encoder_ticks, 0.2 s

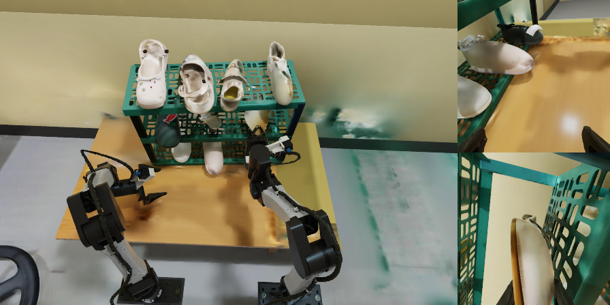R joints 22 97 57 35 26 78, 493 -110 261, 100 -7 -7, -9 -24 -97, 35. L joints 29 110 68 -60 70 112, 345 241 127, 39 -85 -34, -92 -36 -16, 93. Camera -89 -14 998, 55 1 -83, 4 -100 2
2296,3147,2697,2446,2339,2935,35,2378,3300,2826,1363,2841,3324,93

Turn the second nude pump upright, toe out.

2299,3130,2712,2519,2377,2779,0,2378,3300,2826,1363,2841,3324,93
